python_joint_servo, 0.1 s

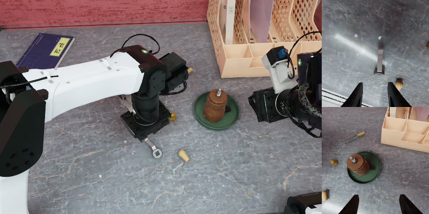R joints 6 51 41 -36 -6 -6, 267 -257 170, 67 18 -72, 26 -97 0, 57. L joints -51 113 90 -68 0 -84, 232 21 79, -3 1 -100, 54 -84 -3, 38. Camera -117 4 714, 56 -3 -83, -5 -100 0
right.servo_j([0.111, 0.894, 0.713, -0.636, -0.103, -0.103])
right.gripper.move(0.057)
left.servo_j([-0.883, 1.981, 1.573, -1.189, 0.006, -1.458])
left.gripper.move(0.038)

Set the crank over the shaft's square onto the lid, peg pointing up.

right.gripper.move(0.058)
left.servo_j([-0.886, 1.987, 1.547, -1.146, 0.006, -1.454])
left.gripper.move(0.036)
